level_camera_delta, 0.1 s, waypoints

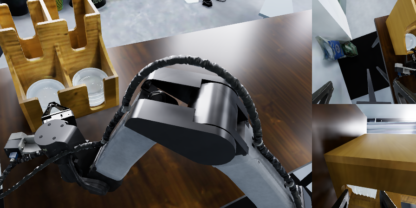R -190 511 399, -46 20 87, -10 -98 18, 48. L -421 240 280, -13 87 47, 98 3 21, 93. Camera 554, 7 75 66, 99 -10 0

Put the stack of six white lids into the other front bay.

R516477471499501500501 L500500500
